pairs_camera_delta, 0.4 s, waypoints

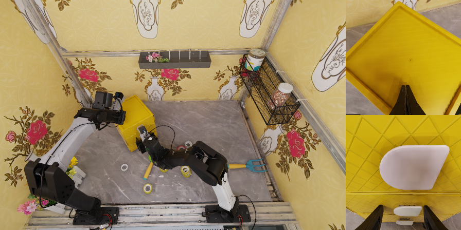R -172 121 906, -55 -40 74, 82 -45 36, 58. L -262 6 845, 20 1 98, 96 21 -19, 0. Camera 885, -2 -65 -76

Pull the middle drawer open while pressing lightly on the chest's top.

R: position x=+2 y=+0 z=+3 rotation rx=-0.3 ry=-0.2 rz=-0.2 grip=-30 | L: position x=+0 y=+11 z=+14 rotation rx=-2.2 ry=-0.5 rz=+0.5
